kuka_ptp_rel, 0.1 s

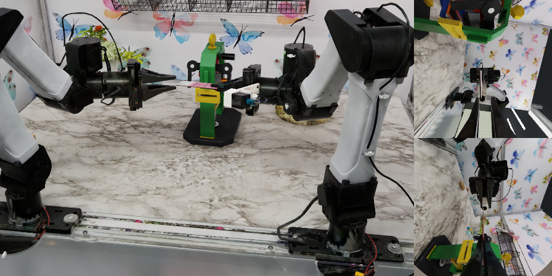R joints 21 87 29 53 -60 -84, 260 -39 201, 14 99 -4, 18 1 98, 1. L joints -22 75 22 51 51 -97, 254 63 206, 29 -95 -4, 15 1 99, 16. Camera -722 -154 617, 87 12 -48, 14 -99 0

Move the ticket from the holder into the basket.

R: GRIP(0.0)
L: PTP_REL {A1 0.64, A2 -0.47, A3 -0.25, A4 -0.23, A5 0.68, A6 0.12}
L: GRIP(16.2)
